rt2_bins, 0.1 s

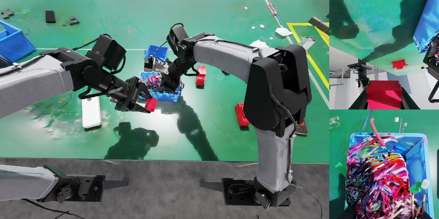R 398 17 51, 1 54 -84, 100 -8 -4, 67. L 251 53 137, -7 -69 -72, 96 -25 14, 42. Camera 33 -9 561, 43 1 -90, 2 -100 -1

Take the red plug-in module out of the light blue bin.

0 128 128 128 128 128 128 98 128 128 128 128 128 128 167
